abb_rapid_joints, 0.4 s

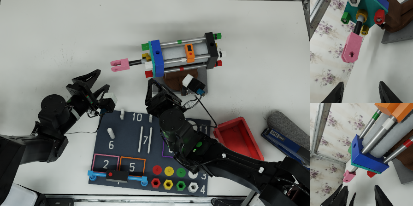R joints 52 87 36 34 32 66, 325 -32 177, 92 31 -23, -1 -58 -82, 38. L joints -19 95 20 63 16 60, 359 129 126, 81 -56 -17, -43 -36 -83, 52. Camera -23 -23 990, 34 0 -94, 1 -100 1
T_ROB_R: MoveAbsJ [52.4,87.1,36.4,33.6,31.7,66.0], vmax, fine, tool0;
T_ROB_R: g_MoveTo 38.2;
T_ROB_L: MoveAbsJ [-18.9,94.8,20.3,63.2,15.5,60.3], vmax, fine, tool0;
T_ROB_L: g_MoveTo 51.6;

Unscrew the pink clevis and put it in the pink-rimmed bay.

T_ROB_R: MoveAbsJ [61.1,107.8,44.7,55.5,51.1,81.7], vmax, fine, tool0;
T_ROB_R: g_MoveTo 37.2;
T_ROB_L: MoveAbsJ [-5.4,105.6,26.1,76.7,47.4,73.8], vmax, fine, tool0;
T_ROB_L: g_MoveTo 52.0;
